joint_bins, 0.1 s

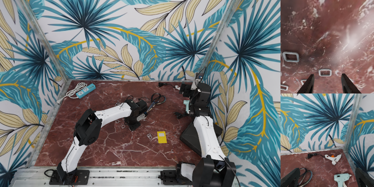R joints -9 71 59 -2 0 0, 419 -369 315, 96 -14 -24, -15 -99 0, 92. L joints -49 130 106 -66 -1 6, 288 -27 29, 1 1 -100, -82 -57 -2, 44. Camera -116 -59 882, 63 -2 -77, 0 -100 2

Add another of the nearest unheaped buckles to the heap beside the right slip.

128 128 128 128 128 128 255 128 129 126 130 128 128 124
